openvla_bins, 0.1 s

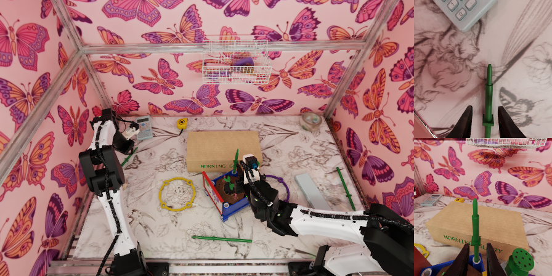R 122 98 798, -23 -65 73, 97 -20 14, 22. L -366 62 1048, 8 48 87, 89 36 -28, 31. Camera 880, -1 -64 -77

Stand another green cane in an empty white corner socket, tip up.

128 128 128 128 128 128 63 128 129 128 127 128 128 82
